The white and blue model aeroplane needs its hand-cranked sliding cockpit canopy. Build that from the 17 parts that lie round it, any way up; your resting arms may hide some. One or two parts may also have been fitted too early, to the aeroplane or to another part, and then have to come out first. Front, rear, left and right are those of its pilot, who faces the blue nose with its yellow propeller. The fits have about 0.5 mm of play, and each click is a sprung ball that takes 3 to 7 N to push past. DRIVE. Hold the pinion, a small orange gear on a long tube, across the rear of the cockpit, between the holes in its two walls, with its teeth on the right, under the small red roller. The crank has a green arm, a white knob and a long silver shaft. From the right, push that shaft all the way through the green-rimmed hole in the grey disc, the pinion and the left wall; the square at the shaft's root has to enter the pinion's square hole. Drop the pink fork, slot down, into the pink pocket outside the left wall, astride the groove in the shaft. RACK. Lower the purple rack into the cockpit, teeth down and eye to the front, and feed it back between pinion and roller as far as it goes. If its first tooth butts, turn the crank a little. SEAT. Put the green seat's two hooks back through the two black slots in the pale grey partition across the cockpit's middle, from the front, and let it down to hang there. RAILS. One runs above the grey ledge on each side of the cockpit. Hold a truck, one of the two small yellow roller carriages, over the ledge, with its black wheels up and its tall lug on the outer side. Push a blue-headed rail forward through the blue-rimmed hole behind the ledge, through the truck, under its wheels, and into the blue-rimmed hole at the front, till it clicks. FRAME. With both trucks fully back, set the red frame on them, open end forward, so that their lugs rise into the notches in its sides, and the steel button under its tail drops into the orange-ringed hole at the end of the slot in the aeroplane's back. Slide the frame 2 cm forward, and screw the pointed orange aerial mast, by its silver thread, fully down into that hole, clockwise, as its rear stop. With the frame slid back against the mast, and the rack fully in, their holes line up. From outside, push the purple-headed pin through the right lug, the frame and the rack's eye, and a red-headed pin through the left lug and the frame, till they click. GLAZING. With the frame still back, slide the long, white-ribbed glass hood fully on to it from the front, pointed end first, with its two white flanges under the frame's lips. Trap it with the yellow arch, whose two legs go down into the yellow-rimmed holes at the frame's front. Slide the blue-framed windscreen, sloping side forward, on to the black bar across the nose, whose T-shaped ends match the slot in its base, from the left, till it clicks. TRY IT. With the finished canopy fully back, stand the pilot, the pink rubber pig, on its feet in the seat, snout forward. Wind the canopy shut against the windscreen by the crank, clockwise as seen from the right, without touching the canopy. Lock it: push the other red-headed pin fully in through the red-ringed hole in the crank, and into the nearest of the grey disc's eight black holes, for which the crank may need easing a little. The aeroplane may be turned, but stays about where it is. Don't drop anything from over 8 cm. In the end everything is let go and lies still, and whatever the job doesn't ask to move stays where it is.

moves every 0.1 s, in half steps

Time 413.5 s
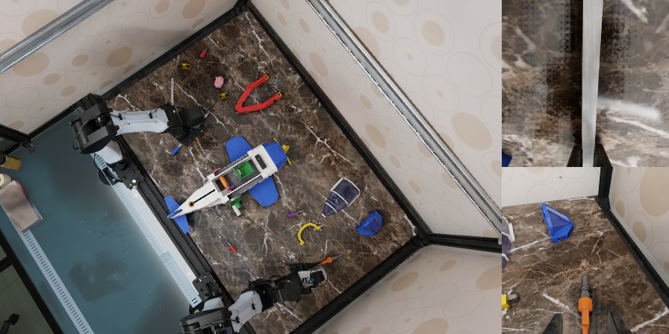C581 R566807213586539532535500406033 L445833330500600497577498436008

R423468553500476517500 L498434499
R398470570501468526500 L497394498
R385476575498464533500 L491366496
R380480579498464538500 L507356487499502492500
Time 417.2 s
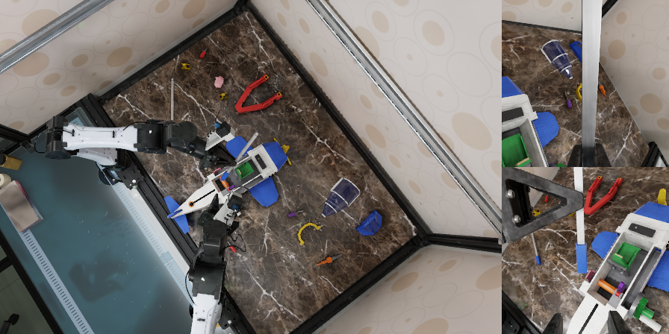C581 R485763268505560580585540465033 L495762293586539468498440420008

L501494496
L501496496
L501498498
hold
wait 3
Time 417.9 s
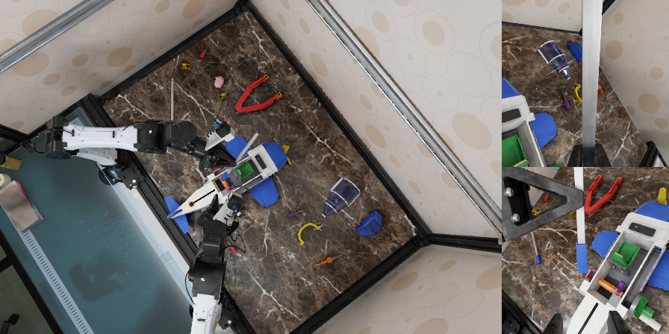C581 R485763268505560580585539465033 L495761293586538467496439421008

R501504506
R500508510
R502516521
R502520528
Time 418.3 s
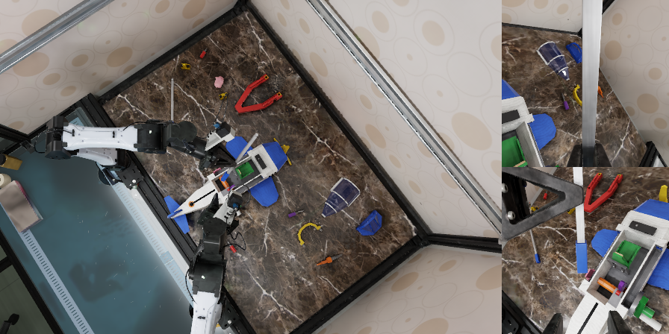C581 R485764269505561579585539465033 L495761293587537467496439421008

R503522534
R503524534
R503522530
R504524522
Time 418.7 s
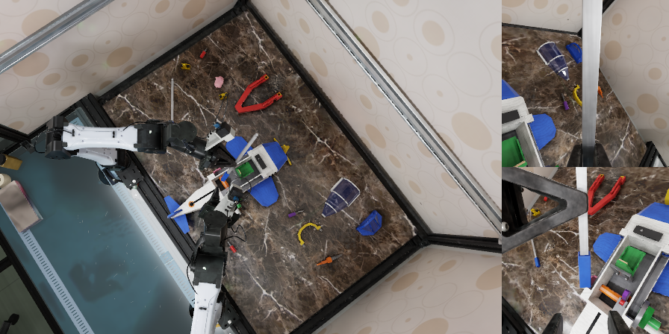C581 R485766274504560580585539465033 L495761293587537467496439421008

R502520514
R503516507
R502516504
R500516503
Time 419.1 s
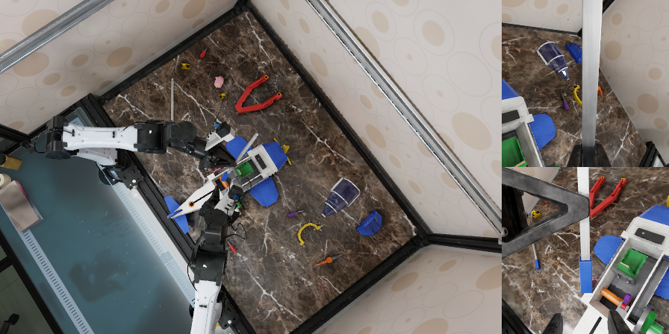C581 R485766275505560580585540466033 L495761293587537467496439421008

R502516501
R502518501
R502518501
R502518501
R502518501
R502518501
R502514501
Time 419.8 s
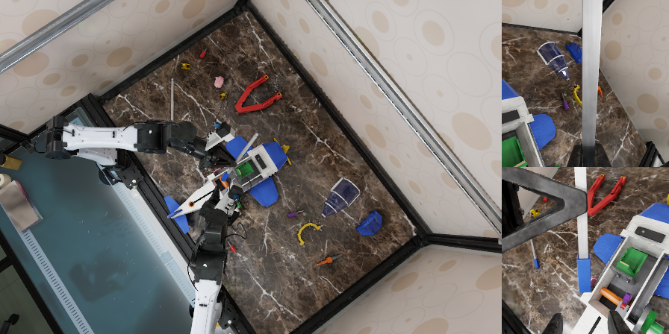C581 R485768275504560580585539465033 L495761293587537467496439421008

R502506501
hold
hold
hold
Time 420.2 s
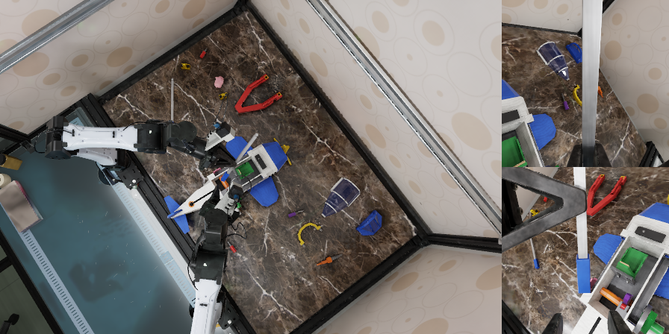C581 R485768275504560580585540466033 L495761293587537467496439421008

hold
R501506506
R501508508
R502514518
R503518524498498499500
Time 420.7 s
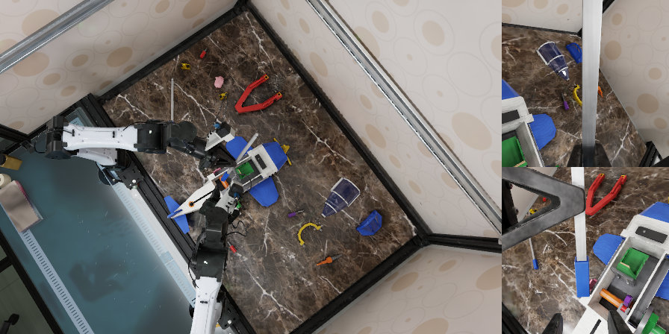C581 R485770276504560580585540465033 L495761293587537467496439421008

R501520533
R503522537500496497500
R502518536502496497500
R503512534503496495500
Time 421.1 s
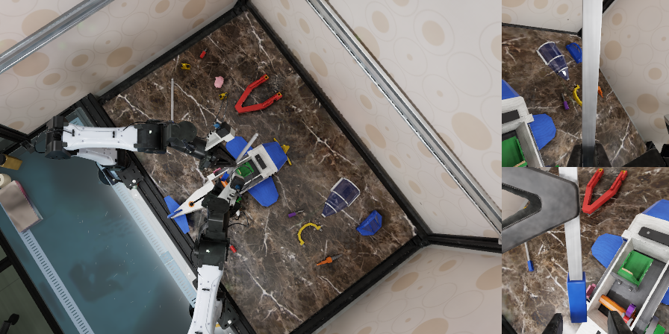C581 R486774282504562578585539465033 L495761293587537467496439421008

R501506526503496495500
R500502520503496495500
R499498512503496495500
R500496507502496497500
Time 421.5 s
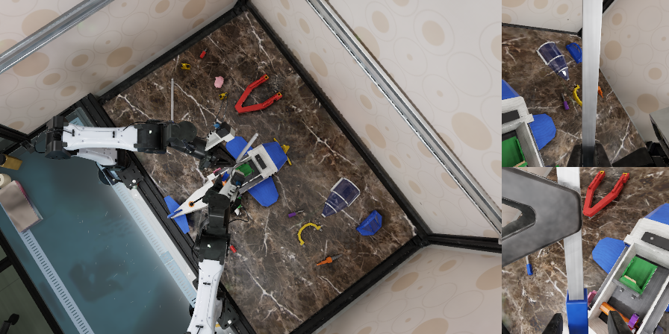C581 R486775284504561579585539465033 L495761293587537467496439421008

R499496504
hold
hold
hold
R499498502501498496495
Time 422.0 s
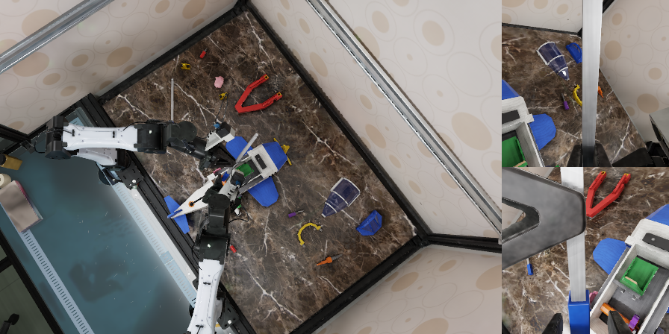C581 R486776284504561579586538466033 L495761293587537467496439421008

R499498502500498497495
R500496503501498498494
R499496502501498498494
R499496502501498498494
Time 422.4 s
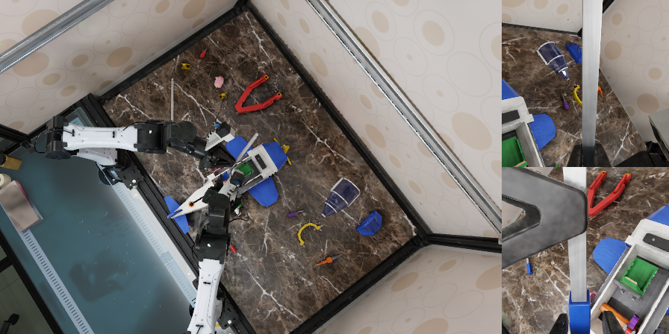C581 R486776284504561579586538466025 L495761293587537467496439421008

R500496500501500498494
R500496500501500498494
R500496500501500498494
R500496500501500498494
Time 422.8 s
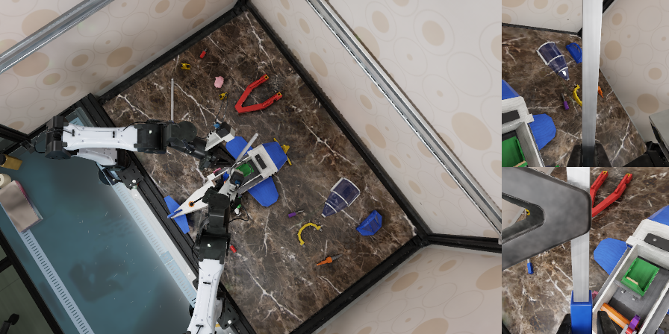C581 R486776285503561579586538467017 L495761293587537467496439421008

R502496501501500498494
R503498500501500498494
R503498500498500499495
R504498498498502499495
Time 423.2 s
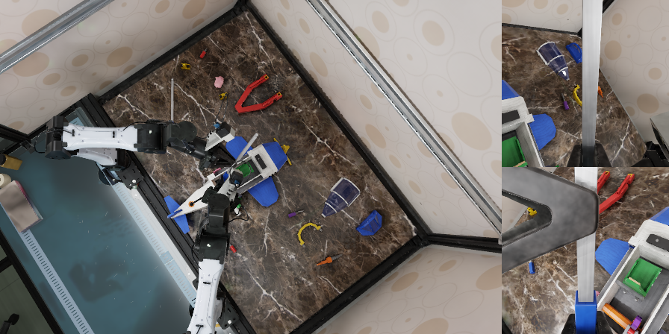C581 R485775285503561580587538468013 L495761293587537467496439421008

R506498499498502499495
R504498498498502499495
R506498499498502499507
R506498499
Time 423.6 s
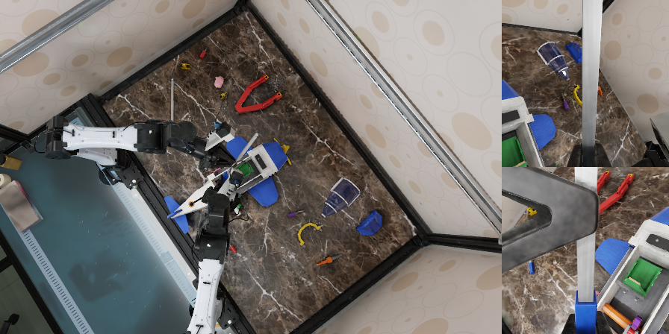C581 R485775285503561580587538468012 L495761293587537467496439421008

R504498498
R504498498
R506498499
R506498499
R504498498
R506498499
R506498499
R504498498
R506498499
R506498499
R504498498
R506498499
R504498498
R506498499
R506498499
R504498498
R504498498
R504498498
R506498499
R506498499
R504498498
R504498498
R506498499
R504498498 L500500500500500500514
R504498498 L500500500500498500512
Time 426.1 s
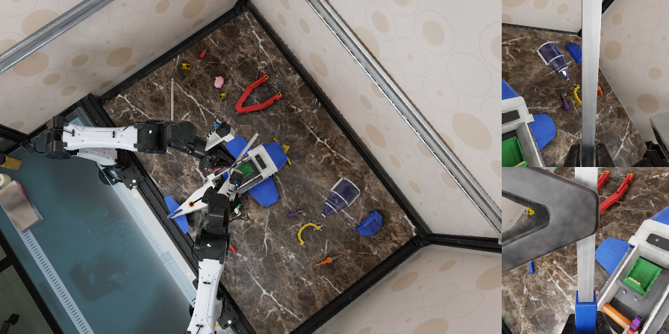C581 R485776285503561579587538468013 L495761293587537467496439421016

R504498501 L500500500500498500508
R504496501
R504496501
R504494501
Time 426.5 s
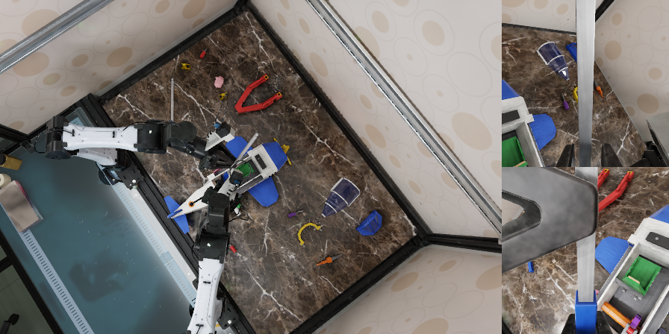C581 R485776285503561579587538468013 L495761293587537467496439421020

R504492501
R504492501
R504494501
R504492501
R504492501
R504492501
R504492501
R504492501
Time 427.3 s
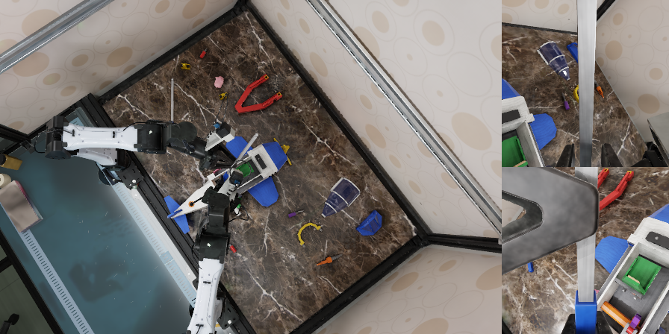C581 R485776284503562579587538467013 L495761293587538467496439421020

R504492501
R504492501
R503492502
R503492502
R502492501
R502492501
R502494501
R502494501
R502494501
R502494501
R502494501
R502494501
R502494501
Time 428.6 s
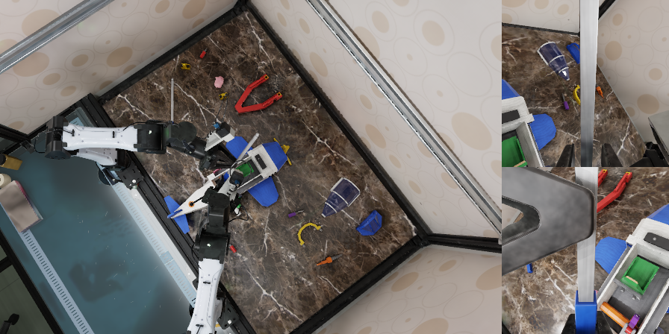C581 R486776284503562579587538467013 L495761293587537467496439421020

R502496501
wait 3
L492496501
L484494506
L467486511
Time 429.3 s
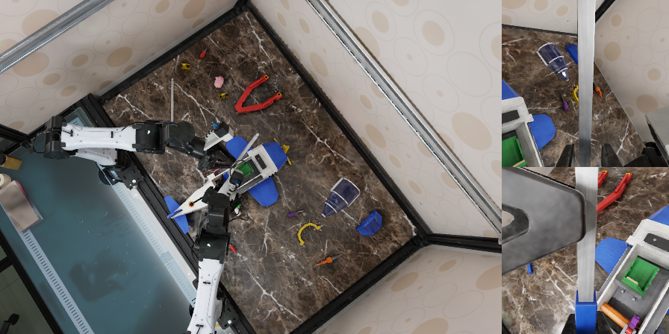C581 R486775285503561579587538467013 L494760293587536467495439421020

L454484519
L446488520
L446494523500502507500
L456506517500504510500
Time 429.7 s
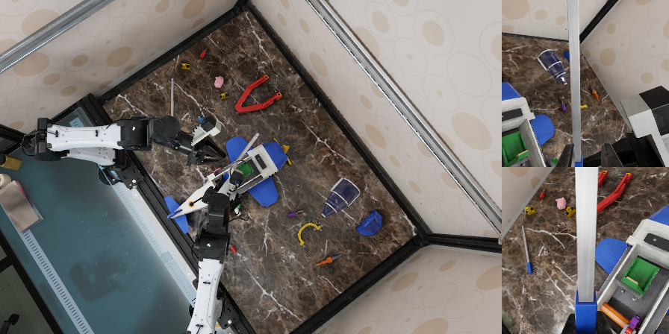C581 R486775285503561579587538467013 L487754296589533468494439421020

L466514510502506511500
L478522504502506511500
L487524501502504511500
L492522501500504510500
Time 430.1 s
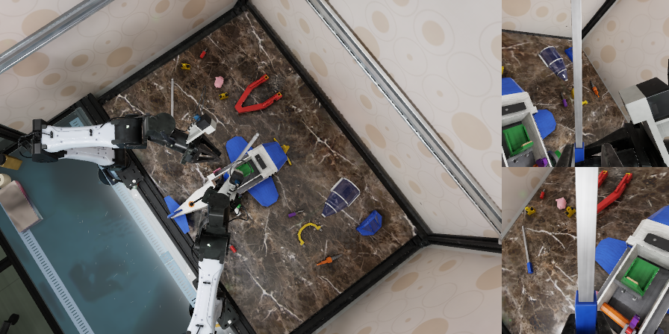C581 R486775285503561579587538467013 L484754296588534468495439421020

L494520501501504508500
L496516502500504507500
L496516502501502506500
L496516502501502506500
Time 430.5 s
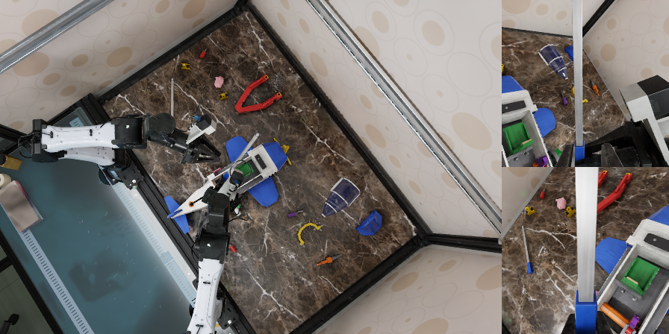C581 R486775285503561579587538467013 L484754296588535467495439421020

L496516502501502506500
L498512503501502506500
L498510503
L498510503
L498510503
L498510503
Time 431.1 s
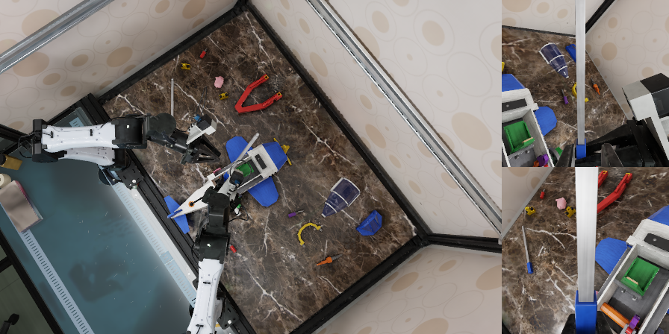C581 R486775285503561579587538467013 L483755296587536467495439421020

L498508503
L499506502
hold
hold
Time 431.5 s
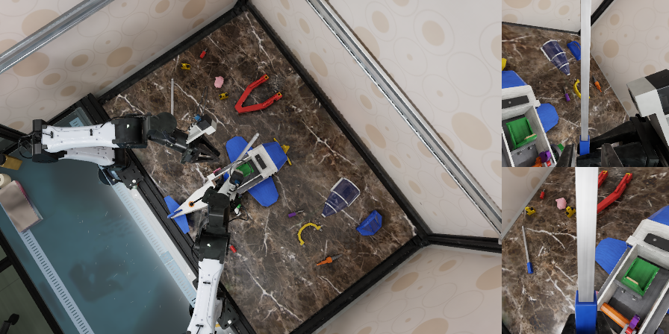C581 R486775285503561579587538467013 L483756297587537467496439421020

hold
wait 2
R499488484 L507508515502494501500
R498478472 L512516531502488504500
R502438460508502499500 L521536564506476509500
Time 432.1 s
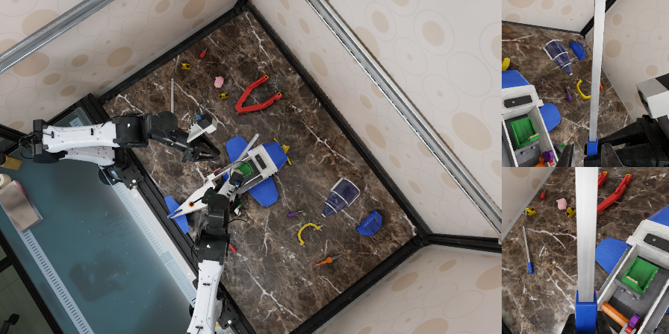C581 R486774283504561579587538467013 L483757299587538468498439421020

R505404455514504498500 L525554592509464511500
R513368458522506496500 L523570620513452517500
R521348461528510495500 L518582636516446519500
R523350455530512497500 L502588644518444520500
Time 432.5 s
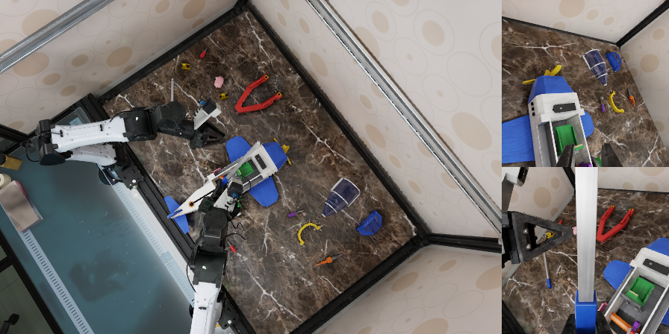C581 R487751279506547588587541472013 L486767316587548489521444420020

R523358447527512497500 L490590648518442520500
R520366438526512499500 L474586646519442521500
R517368431526514499500 L463582644519442521500
R513374421524514500500 L453580644520442524500
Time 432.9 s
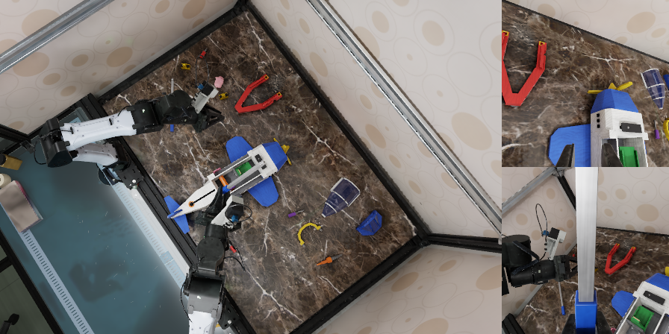C581 R489725270512528595587543476013 L482780338580558516549453426020

R510376414526514501500 L446582644519442526500
R504386402524514505500 L439582641519442526500
R500396394524512507500 L431584638520442527500
R471432400511506530500 L422582633519442528500
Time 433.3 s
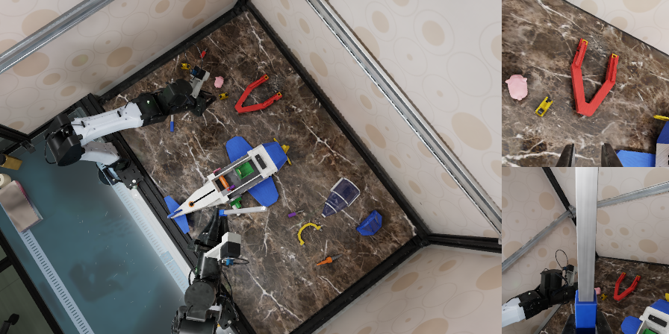C581 R489702254517509598586547480013 L473793358563567540573467441020

R444466410499500553500 L418578631519442528500
R420526450478490575500 L404574623519444531509
R421576483461490585500 L391570614519444531509
R426626514441492588500 L375566600518444533516
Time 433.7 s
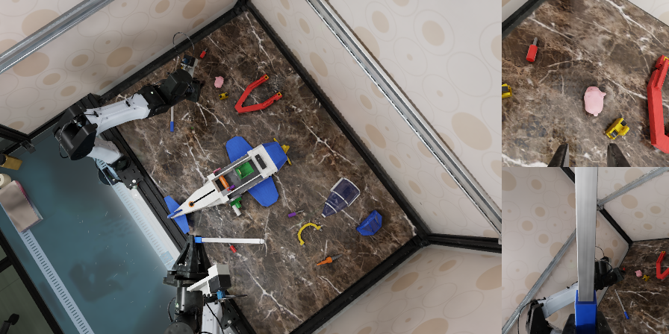C581 R475696243502511599568573490013 L459805377539572558591482462031

R417648529431492586500 L366564591517444534511
R405652508424500578500 L391562580515456530506
R398646481420506573500 L419560572511466525500
R396646463418512557500 L456546552510480517500
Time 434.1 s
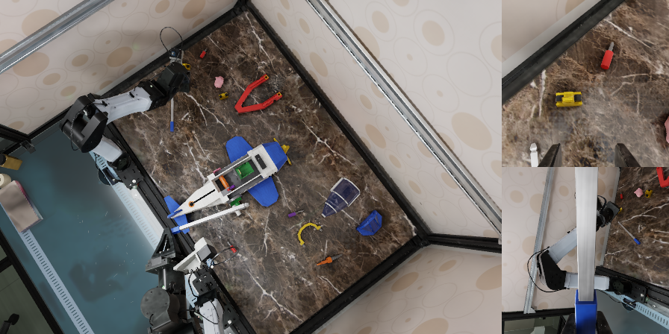C581 R456715245482542589540586467013 L444815389516573566598497481039

R411644459416522541500 L476532537509488509500
R418650473418524522500 L490512525509492504500
R418652488420520509500 L493506520509494501500
R421650510427514492500 L491506513508494503500
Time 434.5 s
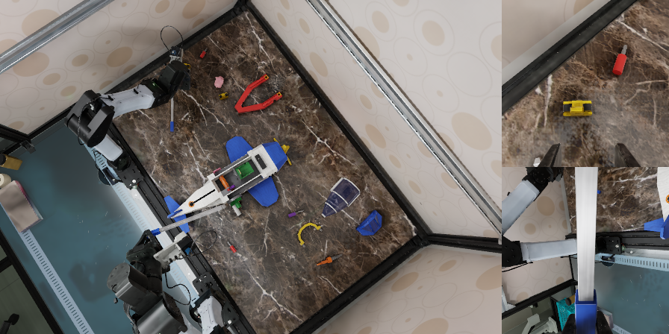C581 R439735244479570568527571435013 L443818392514572568598498482039

R416648521431502483500 L490504510507494505500
R421648525436492476500 L488504506505494503500
R426646524440486474500 L488506503504494505500
R436648518441482472500 L488506503504494505500
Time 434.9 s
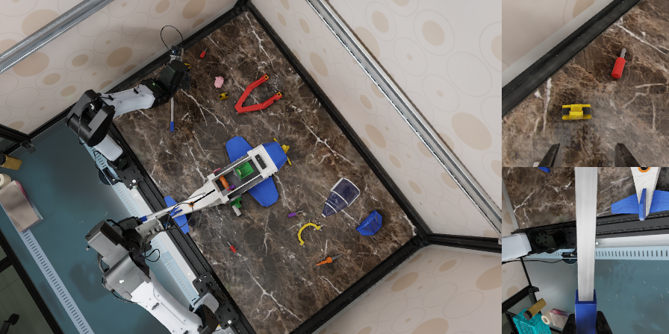C581 R424757252486589543536545418013 L443818393514572568598498482039

R445650512441480472500 L488506503504494505500
R455656505439480471500 L488506503504494505500
R462660498438480473500 L488506503504492505500
R480648490446484476500 L488506503504492505500
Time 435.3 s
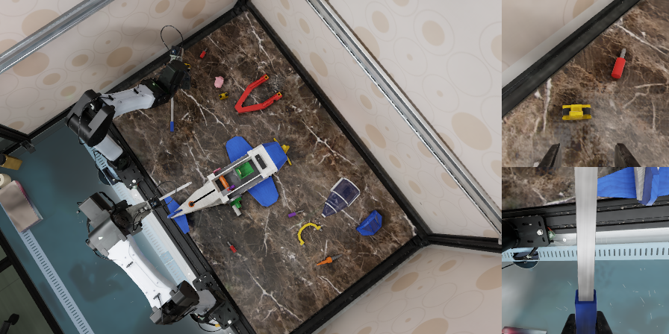C581 R414782257494598517548518414013 L443818393514571568598498482039

R493632483455488480500 L488506503502492504500
R506598477469492488500 L488506503502494504500
R516580474478496489500 L488506503502494504500
R521556478483498490500 L488506503502494504500
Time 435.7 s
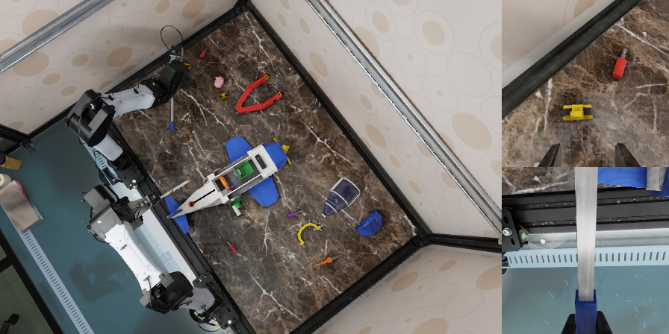C581 R411795257496600506552508415013 L443818393514571569598498482039

R521536481485500490500 L489506502502494504500
R521522481487500491500 L489506502502494504500
R525522479487502488500 L489506502502494504500
R526522477485502487500 L489506502502494504500
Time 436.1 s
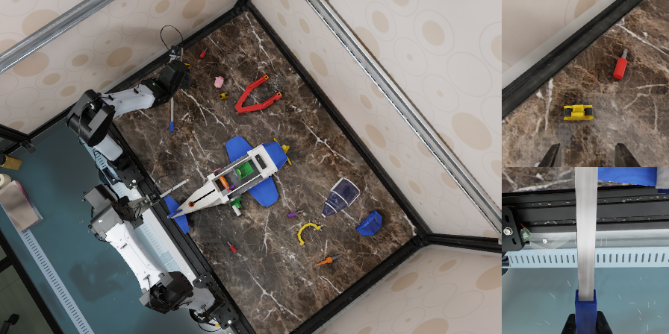C581 R410796258494600507553509415013 L443818393514571569598499482039

R527522475485502487500 L490506503502494504500
R529522474485502487500 L492506501502494504500
R529522474485502487500 L492506501502494504500
R529522474485502487500 L492504501503494502500
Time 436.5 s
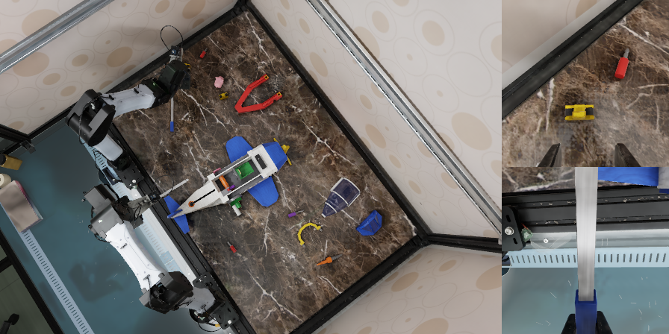C581 R410796258494600508553510415013 L443818393513571569598499483039

R529522474483502486500 L492504501503494502500
R530522472483502486500 L492504501
R529520474485502487500 L492504501
R525520476487502488500 L493504500
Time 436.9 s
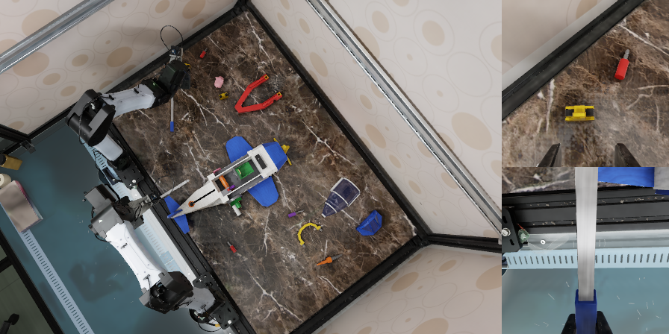C581 R410797257495600507553508415013 L443818393513571569599499483039

R525520476487502488500 L493506500
R524516477487502488500 L493506500
R522516479488502489500 L494506498
R522516479488502489500 L494506498
R522516479488502489500 L494506498
R522516479488502489500 L495506497
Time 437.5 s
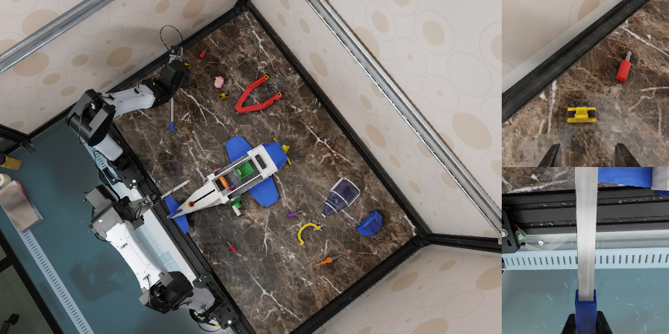C581 R411797257496600506553507415013 L442818393512571570599500483039

R522516479488502489500 L495506497
R520512482487502491500 L495506497
R517510487490502493500 L495506497
R510506493493500495500 L495506497
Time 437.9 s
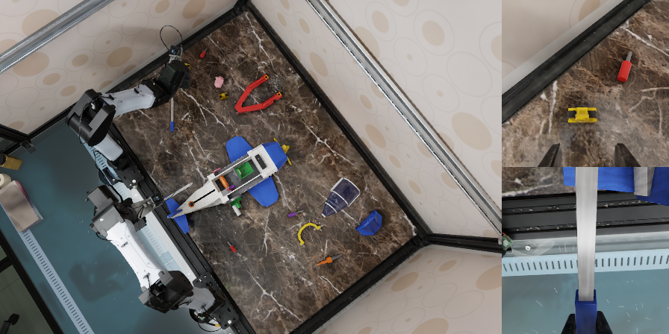C581 R413799255499600502552502415013 L442818393511571570599500484039

R503504495 L495506497
R501504496 L495508497
R501504496 L497506498
R500504497 L498504499
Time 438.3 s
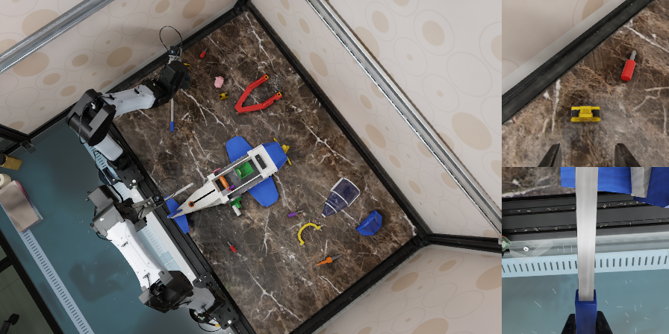C581 R413799255500600501552501415013 L441818393510571570599501485039

R500504497
hold
hold
hold
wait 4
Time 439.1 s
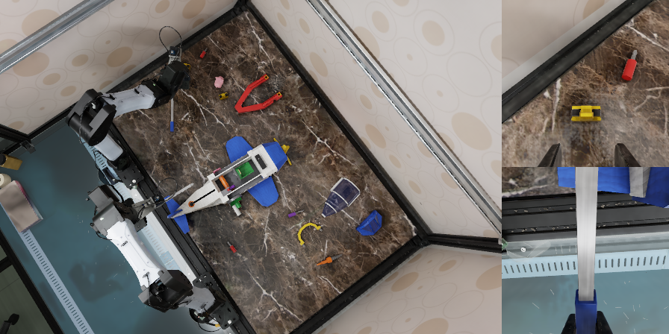C581 R414799254500600500552500415013 L441819393510571570599500485039

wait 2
L501508508
L501516516497500500500
L504524525
L505522531
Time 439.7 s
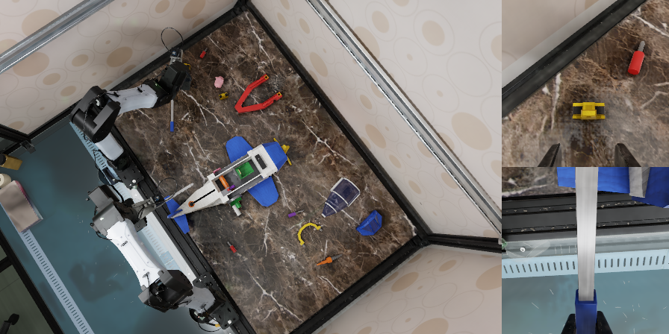C581 R414799254500600500553500415013 L440824394508573568599502486039

L510512537
L516498536505502493500
L521492532505504493500
L521490530505504493500
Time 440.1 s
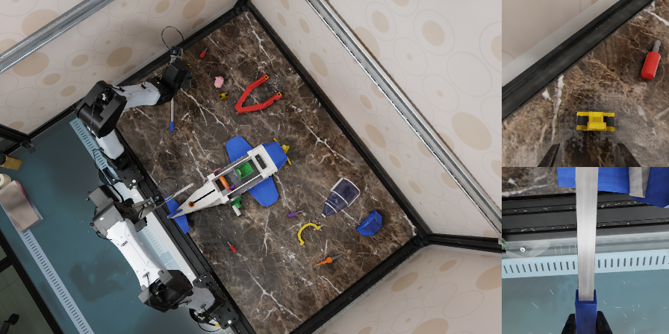C581 R414799254500600500553500415013 L440827397506573568599503488039

L519492528502504494500
L517496527502506494500
L516496526502506494500
L517496524503506495500
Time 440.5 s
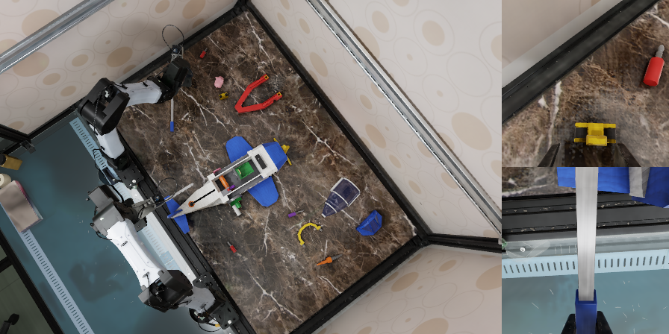C581 R414799254500600500553500415013 L440829399506573568599502489039

L518492520502506497500
L519486518503506495500
L516484516503506495500
L514484515502506497500
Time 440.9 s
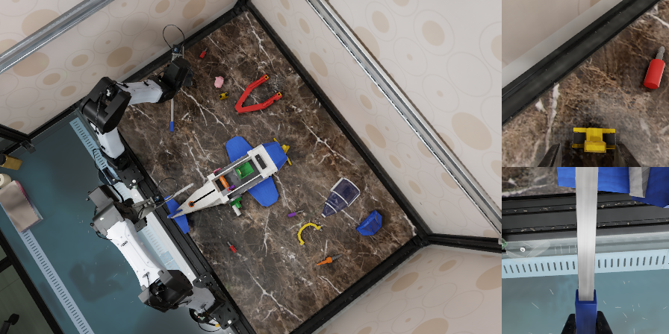C581 R414799254500600500553500415013 L441829400507572569599502488039

L515486513502506497500
L513486512501506496500
L513486512501506496500
L513486512501506496500
L513486512502504497500
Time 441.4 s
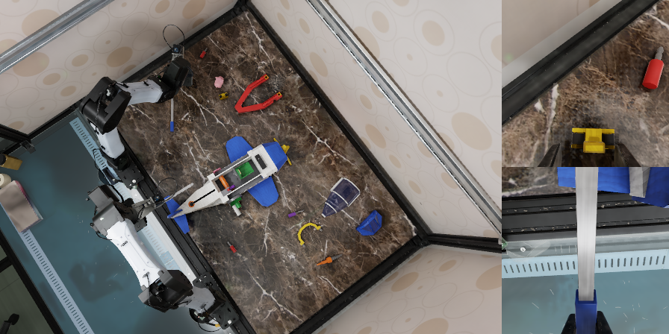C581 R414799254500600500553500415013 L441829400507572569599502488039

L512486514
L512486514
L512486514
L512486514
L512486514
L510488510
L507494505
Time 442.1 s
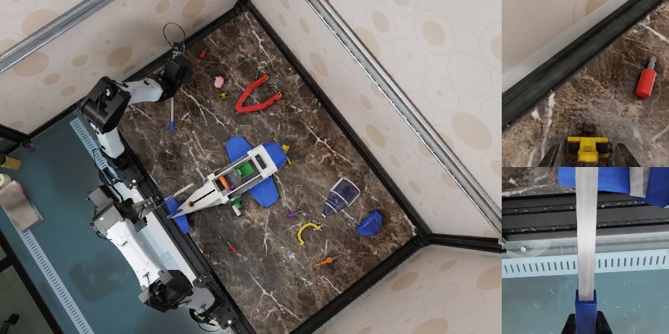C581 R414799254500600500553500415013 L442828401508571570599501487039

hold
hold
hold
L502500501498502499462
L502498501498502499462
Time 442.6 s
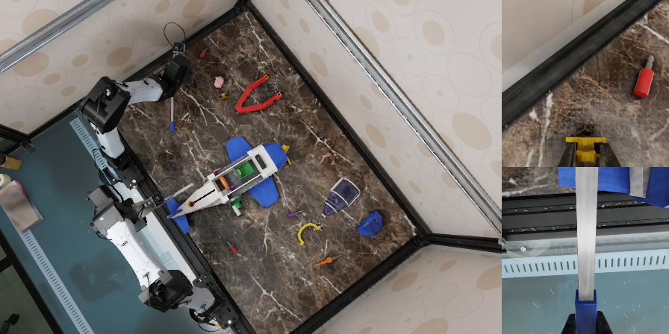C581 R414799254500600500553500415013 L443828401509572569599500486016

L500498500500500500483
L500498500500500500488
L500500500500500500488
L500500500500500500488
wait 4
R500510500 L500490500
R500522500 L500478500
R500546500 L502452497499504502490
